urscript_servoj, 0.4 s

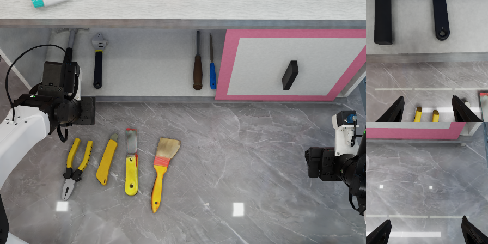R joints -14 57 38 -36 -8 -12, 262 -345 121, 57 0 -82, 0 -100 0, 92. L joints -8 96 64 -29 -4 -6, 395 267 88, 45 2 -90, -2 -100 -3, 63. Camera -1 -9 879, 42 1 -91, 0 -100 -1
servoj([-0.2441, 0.9881, 0.6623, -0.6266, -0.1383, -0.2102]) # right
rq_move(9) # right
servoj([-0.1312, 1.6672, 1.1167, -0.5140, -0.0661, -0.0977]) # left
rq_move(86) # left

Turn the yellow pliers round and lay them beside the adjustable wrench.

rq_move(7) # right
servoj([-0.1010, 1.6704, 1.1448, -0.8761, -0.0071, 0.0381]) # left
rq_move(31) # left
